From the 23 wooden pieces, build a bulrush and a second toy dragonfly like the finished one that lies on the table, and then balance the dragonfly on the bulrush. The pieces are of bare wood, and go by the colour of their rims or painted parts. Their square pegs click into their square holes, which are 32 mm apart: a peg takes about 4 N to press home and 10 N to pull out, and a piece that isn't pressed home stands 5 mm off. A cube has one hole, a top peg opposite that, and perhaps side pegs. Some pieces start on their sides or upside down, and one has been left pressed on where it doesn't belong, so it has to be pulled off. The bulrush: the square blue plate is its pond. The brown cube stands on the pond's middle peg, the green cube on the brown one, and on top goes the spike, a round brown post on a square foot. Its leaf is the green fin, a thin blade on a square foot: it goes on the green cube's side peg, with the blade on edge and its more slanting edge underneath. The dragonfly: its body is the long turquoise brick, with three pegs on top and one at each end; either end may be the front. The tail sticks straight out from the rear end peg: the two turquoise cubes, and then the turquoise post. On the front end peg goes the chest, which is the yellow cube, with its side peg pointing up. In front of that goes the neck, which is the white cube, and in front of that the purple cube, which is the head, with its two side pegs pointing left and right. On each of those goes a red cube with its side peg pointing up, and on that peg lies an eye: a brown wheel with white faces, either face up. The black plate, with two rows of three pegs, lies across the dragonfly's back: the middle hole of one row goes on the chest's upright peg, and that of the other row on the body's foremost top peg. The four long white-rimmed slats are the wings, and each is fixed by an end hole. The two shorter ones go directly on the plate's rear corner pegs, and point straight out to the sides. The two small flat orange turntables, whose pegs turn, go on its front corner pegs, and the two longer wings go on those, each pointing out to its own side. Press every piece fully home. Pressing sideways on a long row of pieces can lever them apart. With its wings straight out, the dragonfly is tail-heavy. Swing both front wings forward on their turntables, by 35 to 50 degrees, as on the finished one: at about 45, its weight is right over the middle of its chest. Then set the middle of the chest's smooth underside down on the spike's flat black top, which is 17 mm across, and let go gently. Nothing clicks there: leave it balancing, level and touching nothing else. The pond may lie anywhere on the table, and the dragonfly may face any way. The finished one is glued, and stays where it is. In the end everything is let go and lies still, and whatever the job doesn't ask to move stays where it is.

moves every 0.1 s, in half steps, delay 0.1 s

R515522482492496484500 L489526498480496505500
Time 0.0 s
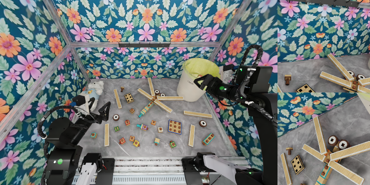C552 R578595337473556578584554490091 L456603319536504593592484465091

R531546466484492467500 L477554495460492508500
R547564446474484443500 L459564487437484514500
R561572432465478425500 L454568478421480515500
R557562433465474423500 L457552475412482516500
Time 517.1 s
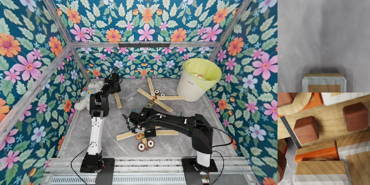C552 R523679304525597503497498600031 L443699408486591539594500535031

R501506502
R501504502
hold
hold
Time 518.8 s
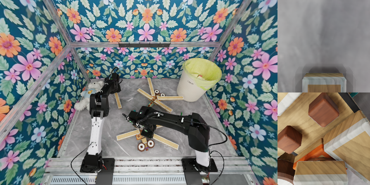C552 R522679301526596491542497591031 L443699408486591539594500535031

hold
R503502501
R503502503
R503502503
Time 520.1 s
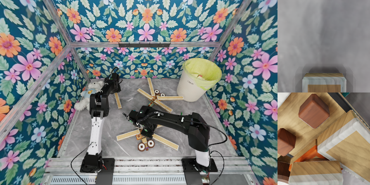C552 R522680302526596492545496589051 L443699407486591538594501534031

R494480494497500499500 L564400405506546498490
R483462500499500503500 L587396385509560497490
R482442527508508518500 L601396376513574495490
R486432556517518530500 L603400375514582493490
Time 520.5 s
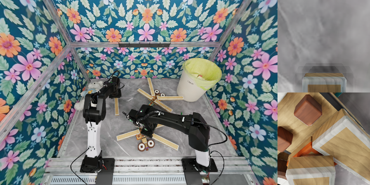C552 R521677303524597493545495589052 L450694386492595531599503515031

R528444586528536550500 L598408379516588492490
R556448612540550566500 L594416376516590490490
R575464599539550563500 L594422370516592490490
R560474587537544557500 L594426363513594489490
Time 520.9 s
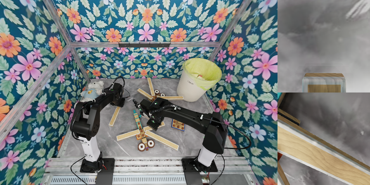C552 R531671315506600503564494576052 L463687361507595529596501474031

R531488565525526542500 L594428361513592489490
R513498550518516532500 L590434356511590488490
R496494537513506525500 L586438351509582488490
R490490527509500520500 L583444348505576490490
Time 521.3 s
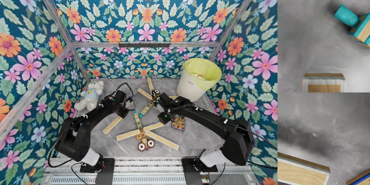C552 R544670325493599515579496561052 L476680338522594524575499434031

R482486515508496516500 L585444350507570489490
R477484508505494515500 L586444351509564488490
R478486503505492513500 L578452365508552487490
R482486502504492511500 L570458380508540487490
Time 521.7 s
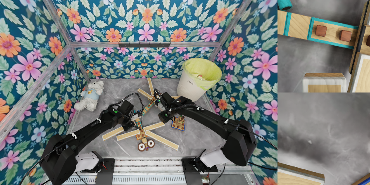C552 R544671327491598518581497559052 L490674314532593516545500411031

R482486502504492511500 L549482417504524488490
R484486502503492509500 L534502446503514490490
R485488501503494509500 L515510478503504490490
R489492500502496506500 L509504497505498490490
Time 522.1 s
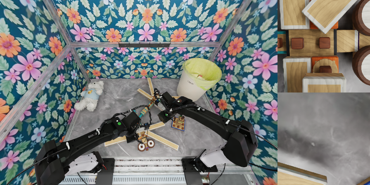C552 R543670327488598518580499561052 L497675298535593509529498404031

R492496501 L513490506507498489490
R496500499 L515480507509498488490
L515476507509498488490
L513478506507498489490
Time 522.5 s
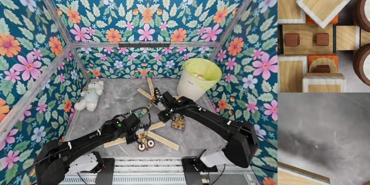C552 R542669327485597519579500562052 L497677298535593509529498404031

L513478506507498489490
L513478506507498489490
L510480505505500490490
L508484504504500492490
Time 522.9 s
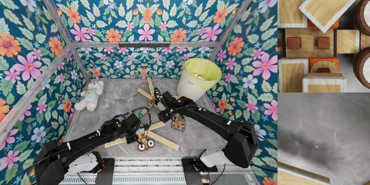C552 R542669327485597519579500562052 L498676298537592511530499405031

L504492501
L502496499
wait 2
L507506502503498497490
L513512506506498494490
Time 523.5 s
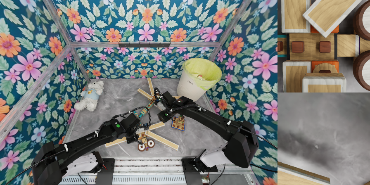C552 R542669327485597519579500562052 L498675299539591512530500405031

L510520503506498494490
L506520500505498496490
L504512501
L504504505
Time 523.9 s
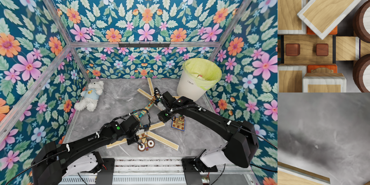C552 R542669327485597519579500562052 L499678298541590513530500405031

L503498508
L500498506
L499500504
L499500504
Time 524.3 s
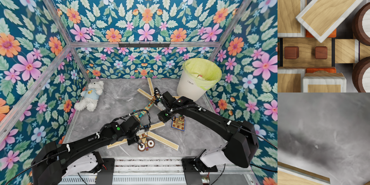C552 R542669327485597519579500562052 L500678298542590514531500405031

L499502503
hold
hold
hold
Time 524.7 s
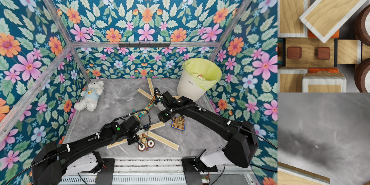C552 R542669327485597519579500562052 L499678299541590515531502405031

hold
L498502501
L498504501
hold
hold
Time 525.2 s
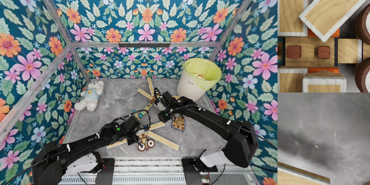C552 R542669327485597519579500562052 L499678299541590515531502405031

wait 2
L497508499499500503490
L497516499496500506490
L497518497496500506490
L497520499494500508490
L497514499496500506490
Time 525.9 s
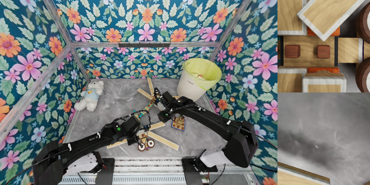C552 R542669327485597519579500562052 L499680298540590515531502405031

L497512499496500506490
L499508498
L499506498
L499506498
L497506499
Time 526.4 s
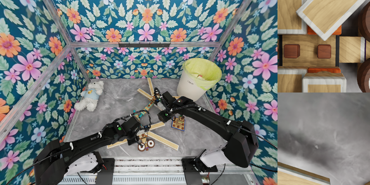C552 R542669327485597519579500562052 L499681299539591514531501405031

L499504498
hold
hold
hold
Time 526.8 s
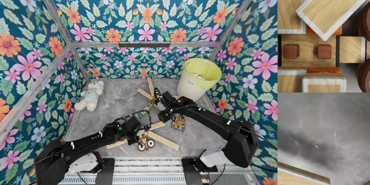C552 R542669327485597519579500562052 L499681299538591514531501405031

hold
hold
L489516493498500505490
L479530488495500510490
L479530488494500508490
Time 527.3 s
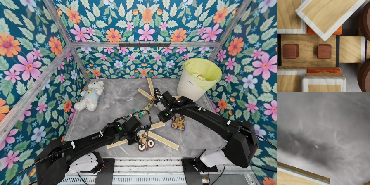C552 R542669327485597519579500562052 L499681299538592513531501405031

L479528488494500508490
L481524488496500508490
L485522486496500506490
L494514494499500503490
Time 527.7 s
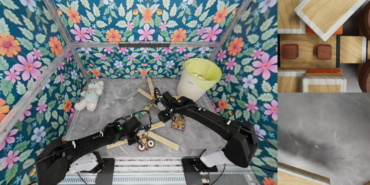C552 R542669327485597519579500562052 L499682299538592513531501405031

L500506500501500497490
L500506500
L500506500
L499506498
L499506498
hold
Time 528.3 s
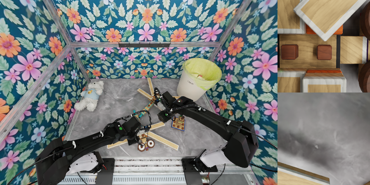C552 R542669327485597519579500562052 L499682299538592513531501405031

hold
hold
hold
hold
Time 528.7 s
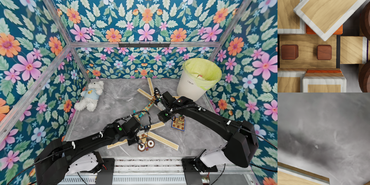C552 R542669327485597519579500562052 L499682298539591514531501405031

hold
L500502500500500500514
L502502499500500500505
hold
hold
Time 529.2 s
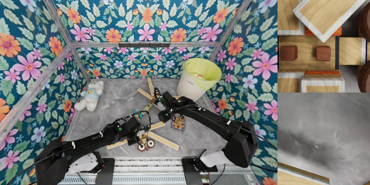C552 R542669327485597519579500562052 L499682298539591514531501405038

L496502501
L496502499
L497502499
L497504499
L495504498
L496500499
L497496499
L497496499
L497496499
L497496499
L497496499
L497496499
L498496501
L498496501
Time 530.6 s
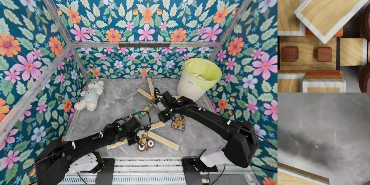C552 R542669327485597519579500562052 L499682299539591514531501405036

L500496500
L501496502
L503496503
L503496503
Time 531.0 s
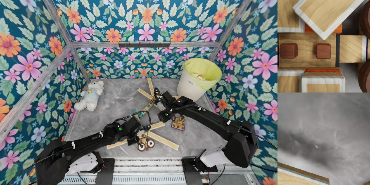C552 R542669327485597519579500562052 L499682298538592513531501405036

L503496503
L503496503
L503496503
L505496502501500497464
L503496503501500497464
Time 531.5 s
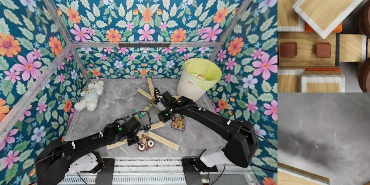C552 R542669327485597519579500562052 L498682298538592513531501405033

L503498501501500497470
L504498501501500497470
L504498501499502498470
L503498503
L503498501
L504498501501500497490
L504498501
L503498503500494500490
L502498506500486500490
L500498506500474500490
L499498509502464499490
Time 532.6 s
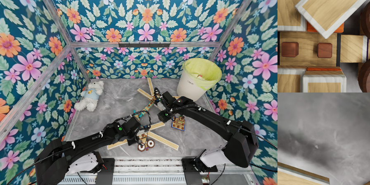C552 R542669327485597519579500562052 L498682298538592514534500406031

L496498508502454499490
L497498510503446501490
L494498508504440499490
L494498506504436499490
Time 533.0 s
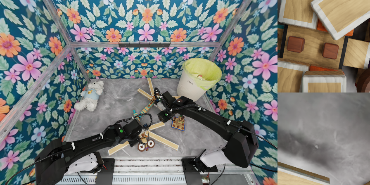C552 R542669327485597519579500562052 L499682298534592520551500414031

L496498506502434499490
L495498504503436501490
L496498506503440501490
L497498503503444501490
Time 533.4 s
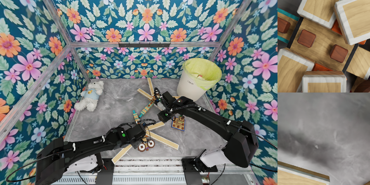C552 R542669327485597519579500562052 L499682297527592528572500431031

L499498503503454501490
L501498502503462501490
L501498504503472501490
L501498504503480501490
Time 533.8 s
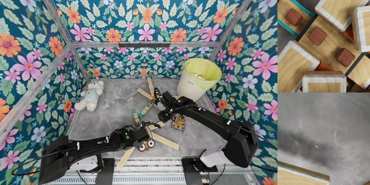C552 R542669327485597519579500562052 L500682297520592533585501447031

L501498504503488501490
L501498502503492501490
hold
hold
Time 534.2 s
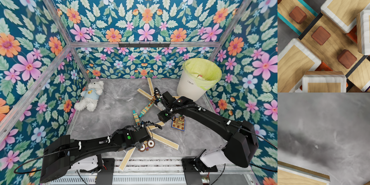C552 R542669327485597519579500562052 L500682297519592534587500452031

L501498504
L501498504
hold
hold
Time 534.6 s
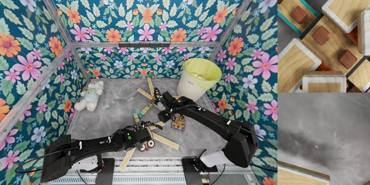C552 R542669327485597519579500562052 L500682297518592535588501453031

hold
hold
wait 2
R500500500500500500527 L499498503502500499521
R500500500500500500527 L499498503502500499521
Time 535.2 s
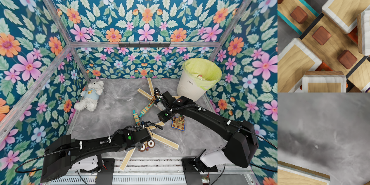C552 R542669327485597519579500562058 L500682297517592535588501453031

R500500500500500500514 L499498503502500499519
hold
L495502498
L495502498
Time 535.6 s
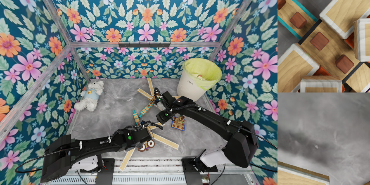C552 R542669327485597519579500562078 L501681297518591536588501453050

L490504495498500505500
L483506493496500508500
L475488483495502510500
L467470473494504513500
L471438491494510506500
L477418512494516502500
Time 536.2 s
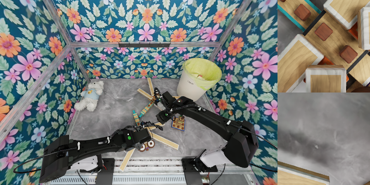C552 R542669327485597519579500562078 L499679296516592535587503452050

R502500499 L450440551491518503500
R503500497499498498500 L423470578486520507500
R490500482498484494500 L396498583486520509500
R476498468496470489500 L395504577487524505500
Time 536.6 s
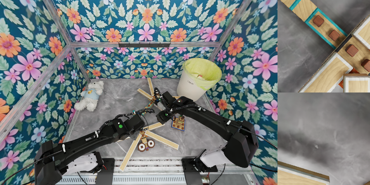C552 R542669327485597518579500562078 L490669308516592534588502452050

R453496451493438481500 L394498567494524496500
R436494438491410475500 L388496560499520492500
R431494431490388472500 L394498543504516492500
R435494429489376468500 L406504529504514492500
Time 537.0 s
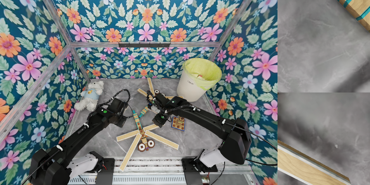C552 R532668321487599512558498582078 L468667323514593534589503455050

R433494430489374470500 L434508512502514493500
R430494433488378470500 L451508506502512493500
R426500439492396477500 L475506500502512493500
R423506444494410483500 L487506498501510491500
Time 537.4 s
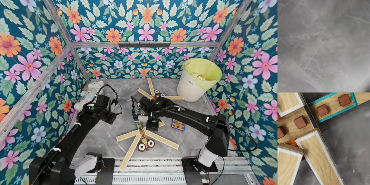C552 R517666312494600504502497600078 L454667327513593535590504456050

R453522455495438487500 L502506495499510492500
R476534468496458489500 L508506493499508492500
R504536480496478489500 L512506492499508492500
R511532488497486491500 L512506492499506492500
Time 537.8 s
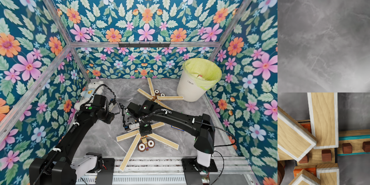C552 R507668307497600501472498596078 L451667328514592535589504454050

R512528487497490491500 L512506492499504492500
R511522488497492492500 L510506492499504492500
R509518488497492492500 L509506495499504492500
R509518488497492492500 L506502498
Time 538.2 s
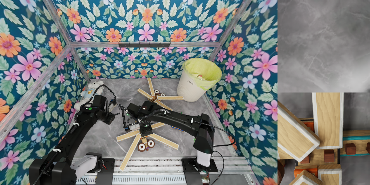C552 R508669306499600501470499596078 L452668327516592535588502453050

R509518488495492493500 L504502501
R509518488495494493500
R507516489496494495500
R506512492499496496500
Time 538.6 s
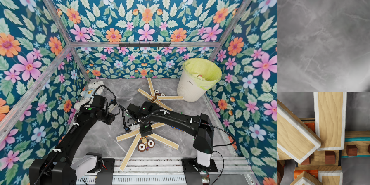C552 R508670306499600500469499595078 L453668327519592535588500452050

R502504495
hold
hold
hold
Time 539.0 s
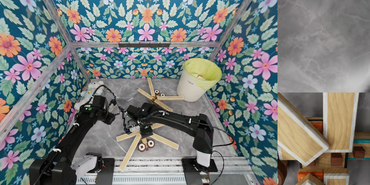C552 R508672305501600499467501594078 L453668327519592535588500452051

hold
R493514505503500501494
R484532508505500502494
R487550505
R491562503502500499500
R496558501
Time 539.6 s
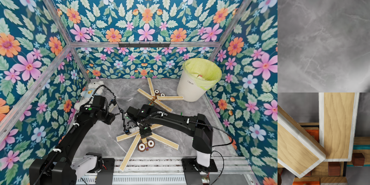C552 R508675305501600501467499594073 L453668327519592535588500452050

R496548501499502498500
R496532501
R496522501
R498514501
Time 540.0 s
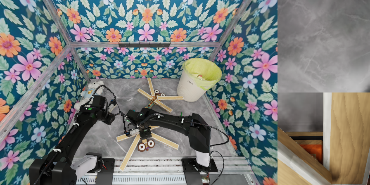C552 R508684305503600500466501594073 L453668327519592535588500452050

R500510500
R498506501
R500504500
hold
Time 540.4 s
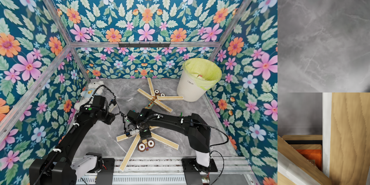C552 R508685305502600500466500594073 L453668327519592535588500452051

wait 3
R498510501
R497518503
R498522501
R502520499
R502510499
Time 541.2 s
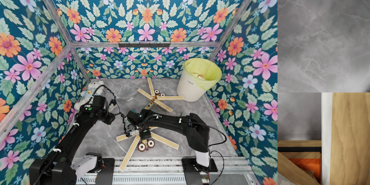C552 R508687305503600500466501594073 L453668327519592535588500452051

R499504503
R497498503
R497498503
hold
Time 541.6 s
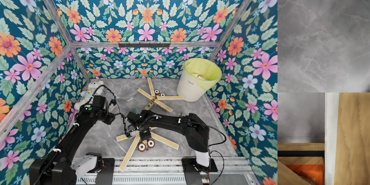C552 R508689305503600500466501594073 L453668327519592535588500452051

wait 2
R498498501500502500492
R499498503500500500492
R501498502
R500500500
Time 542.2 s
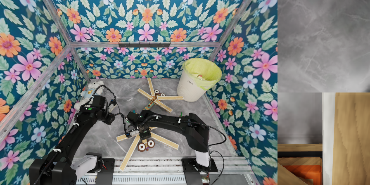C552 R508689305503600500467501594065 L453668327519592535588500452051

hold
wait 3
R500500500500500500460
R500500500500500500460
R500500500499500498460
